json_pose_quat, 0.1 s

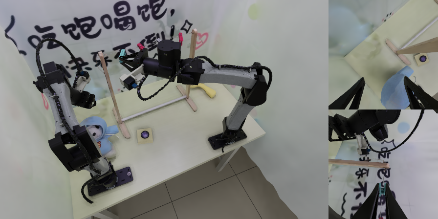R 251 111 448, 64 76 -3, 1 2 100, 15. L 298 307 239, 36 -23 -90, -58 -82 -2, 79. Camera -295 157 878, 55 -20 -81, -35 -94 0
{"right": {"position": [0.251, 0.111, 0.448], "rotation": [0.242, 0.243, 0.674, 0.655], "gripper": 0.015}, "left": {"position": [0.298, 0.307, 0.239], "rotation": [0.056, 0.929, -0.297, 0.212], "gripper": 0.079}}

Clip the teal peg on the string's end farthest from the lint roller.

{"right": {"position": [0.257, 0.110, 0.447], "rotation": [0.240, 0.240, 0.674, 0.656], "gripper": 0.009}, "left": {"position": [0.298, 0.307, 0.240], "rotation": [0.055, 0.929, -0.297, 0.212], "gripper": 0.080}}
